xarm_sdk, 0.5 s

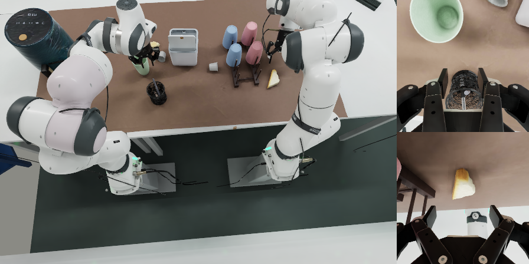R 411 -422 78, -69 16 -71, -23 -97 0, 87. L 414 223 159, -1 2 -100, 18 -98 -2, 44. Camera -221 28 1098, 29 -2 -96, -8 -100 -1
right.set_servo_cartesian([411.0, -421.5, 77.8, -179.9, 44.9, -12.9])
right.set_gripper_position(846)
left.set_servo_cartesian([414.1, 222.8, 158.9, -178.6, 0.4, 10.6])
left.set_gripper_position(423)

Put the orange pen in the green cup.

right.set_servo_cartesian([411.2, -421.1, 77.9, -179.8, 44.9, -12.9])
right.set_gripper_position(850)
left.set_servo_cartesian([359.8, 208.4, 145.0, -180.0, 0.0, 17.0])
